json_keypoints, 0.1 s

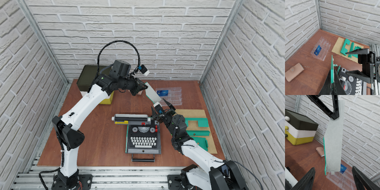R 343 -157 239, 91 41 -2, 36 -80 48, 74. L 394 -80 331, 30 -80 -52, -91 -40 8, 4. Camera -124 -56 905, 63 -1 -78, 0 -100 1
{"right": {"points": [233.7, -206.1, 241.2, 326.2, -120.1, 216.1, 360.4, -194.9, 261.5]}, "left": {"points": [358.2, 15.3, 393.7, 383.6, -85.0, 331.8, 405.2, -75.6, 329.9]}}

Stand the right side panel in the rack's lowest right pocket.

{"right": {"points": [243.4, -201.3, 242.1, 336.5, -116.2, 216.4, 370.2, -190.6, 262.0]}, "left": {"points": [358.2, 15.3, 393.7, 385.3, -84.3, 331.7, 403.5, -76.3, 330.0]}}
